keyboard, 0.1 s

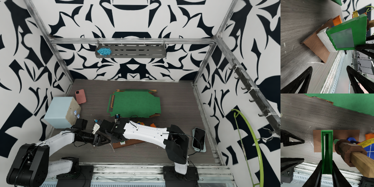R -106 775 287, -7 96 28, 98 1 22, 20. L -203 837 282, 86 51 2, 48 -79 -37, 89. Camera 914, 1 78 62, 100 -1 0

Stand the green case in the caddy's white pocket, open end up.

R> d1 f1 z12
